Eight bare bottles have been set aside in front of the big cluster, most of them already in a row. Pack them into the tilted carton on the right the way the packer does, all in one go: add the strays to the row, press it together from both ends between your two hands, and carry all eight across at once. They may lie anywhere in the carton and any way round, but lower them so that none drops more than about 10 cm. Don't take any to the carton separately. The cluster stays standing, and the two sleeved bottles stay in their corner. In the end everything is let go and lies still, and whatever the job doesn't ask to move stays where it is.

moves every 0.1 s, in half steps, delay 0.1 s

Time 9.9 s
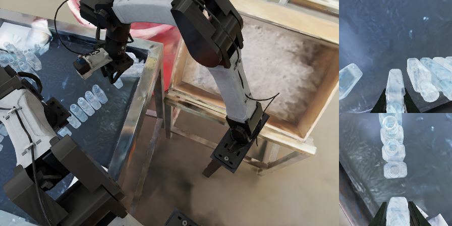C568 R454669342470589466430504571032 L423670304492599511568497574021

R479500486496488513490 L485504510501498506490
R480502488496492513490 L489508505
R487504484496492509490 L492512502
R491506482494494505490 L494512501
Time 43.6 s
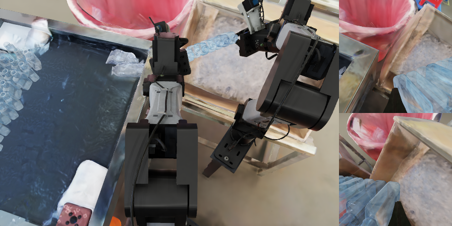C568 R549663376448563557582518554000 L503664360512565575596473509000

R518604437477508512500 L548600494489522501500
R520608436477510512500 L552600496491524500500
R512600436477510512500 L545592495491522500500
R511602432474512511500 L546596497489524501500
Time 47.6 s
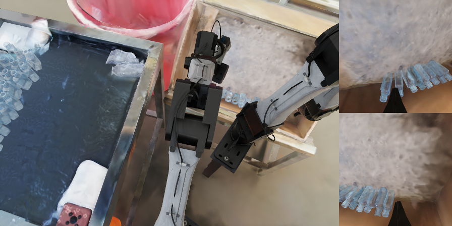C568 R602697348506575566595515474008 L545702370549579537580477444009

R470506448475508508540 L413480514503480519540
R475512450476508505540 L413484514501480520540
R478524453476508505540 L415500514501480520540
R484534454476508505523 L415508518503480519523
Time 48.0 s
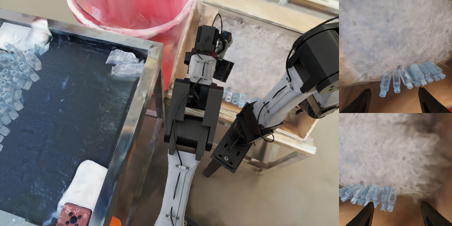C568 R600692347506575566595516474076 L545696370549579537580477444077

R481540454477508507508 L415514518503480519508
R482540455477508507500 L415516518501480520500
R482540455477508507500 L415516518503480519500
R482540455477508507500 L415514518503480519500
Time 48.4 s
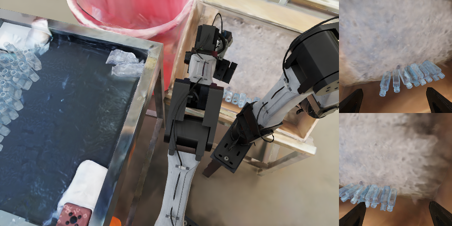C568 R600691347506575566595515474091 L545696370548579537580477445092

R482538460478508505500 L425514515503482519500
R481534467480506505500 L449508514504488516500
R486528476485504505500 L478504509504494512500
R495516485490502503500 L494500505504498507500
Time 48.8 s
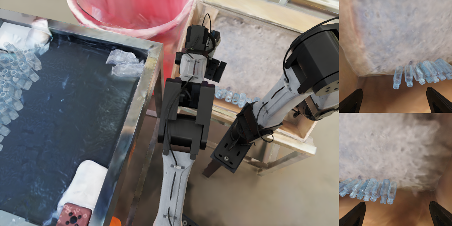C568 R599694343506580560594515471091 L535698371540582540585482451092

R496510491
R496504497
L505500497
L505502497
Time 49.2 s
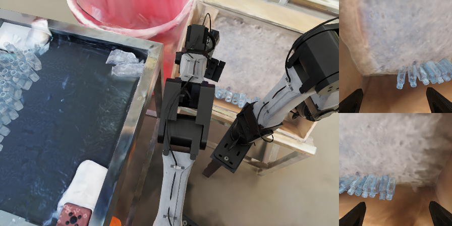C568 R598696342506582557594514469091 L534697372538583542586485452092

L504502498
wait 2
L499490498
L494482496497498499500
L487458491498496501500
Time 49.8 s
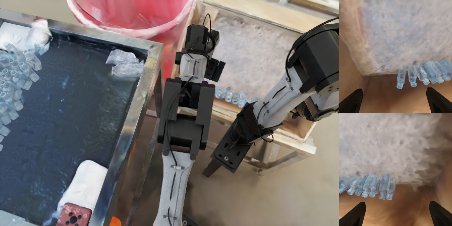C568 R598696341506582557594514469091 L534697372538583542586485452092

L479438486496494502500
L464414482496490502500
L451400482497488504500
L429398480496482504460
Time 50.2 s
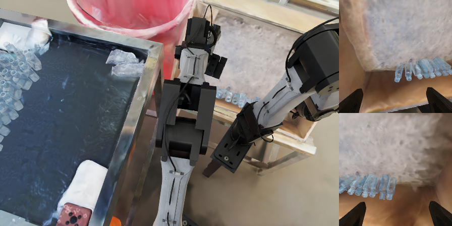C568 R598696341506582557594514469091 L532686369537583541587485453092

L417402477494480505460
L408416472493478508460
L401424472491476509474
L405440476493476508486
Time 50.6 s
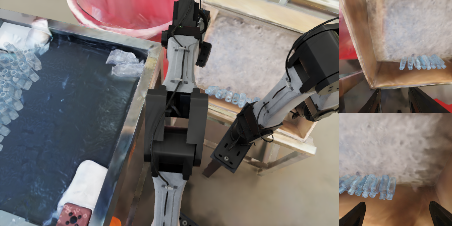C568 R598696342506582557594515469091 L522670366531585542590487459041

L409450483495478507500
L416456489495480507500
L414462489495478507500
L411460496497478508500
